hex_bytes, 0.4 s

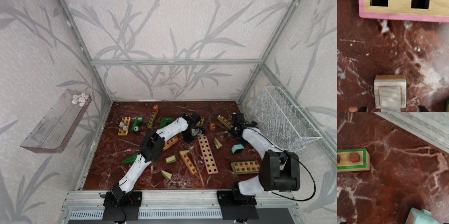R 455 776 435, 49 83 28, 51 -1 -86, 84. L 129 845 454, 15 99 2, 18 -1 -98, 43. Camera 886, -1 77 64, 100 1 0

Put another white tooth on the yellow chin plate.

8008008008008008001B77C681D8517E27CC7FB8AF
